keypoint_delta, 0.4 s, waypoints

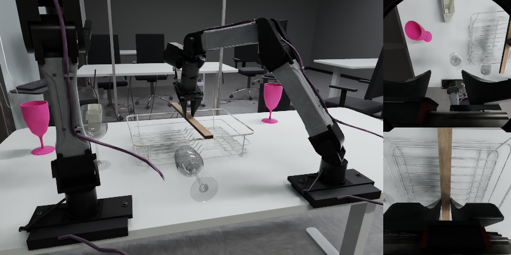R -11 284 920, -12 93 35, 95 1 30, 24. L -336 79 762, -10 87 49, 98 1 19, 87. Camera 401, 0 34 94, 100 0 0

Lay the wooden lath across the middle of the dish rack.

R499503500525497516479496500 L500500500
